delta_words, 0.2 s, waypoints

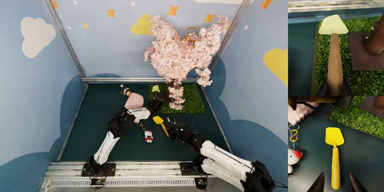R 192 783 364, -32 67 67, 90 -1 44, 44. L 107 812 620, 14 50 85, 99 -2 -15, 21. Camera 875, 1 77 64, 100 -2 0

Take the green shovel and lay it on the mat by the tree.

R left 3 up 2 away 2 tipaway 2 ccw 1 tipleft 1 open 1 L right 3 down 36 away 6 tipnear 3 cw 1 tipleft 2 close 21
